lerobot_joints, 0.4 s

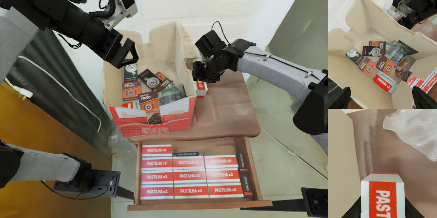R joints 46 151 140 -51 1 41, 431 37 49, 34 31 -89, 13 -95 -28, 48. L joints -19 81 98 -75 12 17, 296 264 314, 42 -35 -83, -63 -78 1, 92. Camera -56 113 649, 48 8 -87, 9 -100 -4
{"right_j1.pos": 45.5, "right_j2.pos": 151.2, "right_j3.pos": 139.6, "right_j4.pos": -51.1, "right_j5.pos": 1.1, "right_j6.pos": 41.0, "right_grip.pos": 52, "left_j1.pos": -18.8, "left_j2.pos": 81.5, "left_j3.pos": 98.4, "left_j4.pos": -75.2, "left_j5.pos": 11.5, "left_j6.pos": 17.0, "left_grip.pos": 100}

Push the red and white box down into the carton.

{"right_j1.pos": 44.9, "right_j2.pos": 138.3, "right_j3.pos": 126.2, "right_j4.pos": -50.2, "right_j5.pos": 1.1, "right_j6.pos": 40.7, "right_grip.pos": 33, "left_j1.pos": -18.8, "left_j2.pos": 81.5, "left_j3.pos": 98.4, "left_j4.pos": -75.2, "left_j5.pos": 11.5, "left_j6.pos": 17.0, "left_grip.pos": 100}
